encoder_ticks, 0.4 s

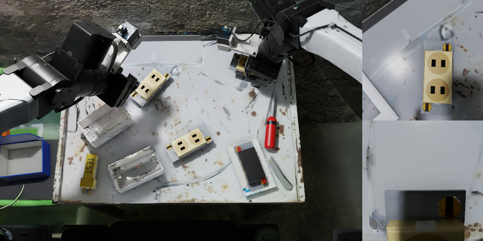R joints 30 128 100 -52 -9 -39, 396 -141 686, 7 23 -97, 94 -35 -2, 39. L joints -38 96 68 -29 0 1, 336 139 773, 43 -33 -84, -63 -78 -1, 58. Camera -1 -8 1504, 31 4 -95, 1 -100 -3
2389,3508,3191,1459,1943,1603,39,1621,3145,2821,1722,2053,2057,58

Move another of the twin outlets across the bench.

2515,3355,3081,1431,1941,1593,28,1627,3111,2782,1704,2063,2064,59
